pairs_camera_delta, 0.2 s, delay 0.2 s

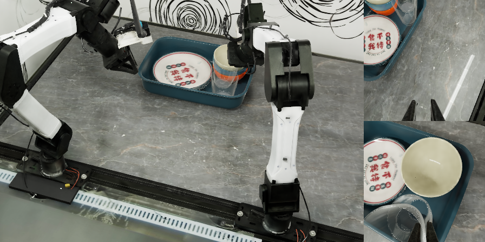R 165 -176 1519, -18 18 97, 98 1 18, 6. L -133 -145 1389, 58 50 64, 19 69 -70, 18. Camera 1089, 0 -71 -70

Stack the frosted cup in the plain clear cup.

R: position x=+0 y=+11 z=+11 rotation rx=+0.5 ry=-0.2 rz=-0.3 grip=-4 | L: position x=+0 y=+0 z=+0 rotation rx=+0.0 ry=+0.0 rz=+0.0
